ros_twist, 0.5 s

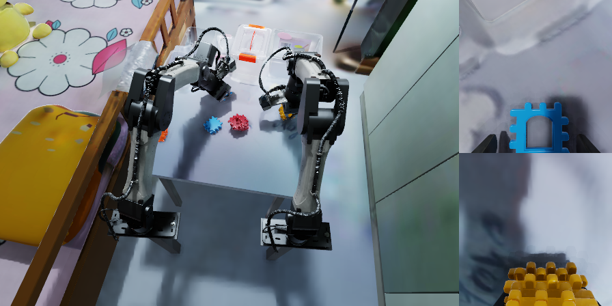R 437 -218 24, 0 0 -100, 98 19 0, 49. L 522 33 25, 38 -37 -85, -69 -73 2, 67. Camera -167 -38 828, 46 3 -89, 6 -100 0

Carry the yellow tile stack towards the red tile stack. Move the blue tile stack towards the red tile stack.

right_twist: {linear: {x: 0.000, y: 0.000, z: 0.000}, angular: {x: 0.00, y: 0.00, z: 0.00}}
right_gripper: {position: 0.038}
left_twist: {linear: {x: 0.001, y: 0.000, z: -0.014}, angular: {x: 0.00, y: 0.00, z: 0.00}}
left_gripper: {position: 0.066}
